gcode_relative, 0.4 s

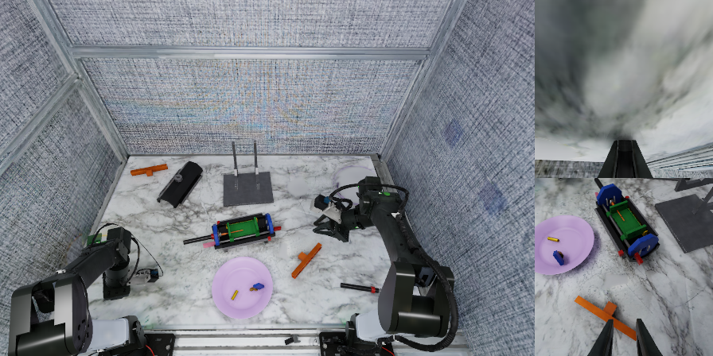R 288 -210 170, 19 73 -66, 97 -25 0, 22. L 148 410 16, -13 36 -92, -94 -34 0, 11. Camera -126 -51 887, 65 -1 -76, -1 -100 1

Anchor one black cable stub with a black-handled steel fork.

T1 G91 G1 X0.0 Y0.0 Z0.0 A0.0 B0.0 C0.0 S21.8
T2 G91 G1 X6.8 Y-6.7 Z38.6 A-0.5 B-1.0 C-1.1 S0.0
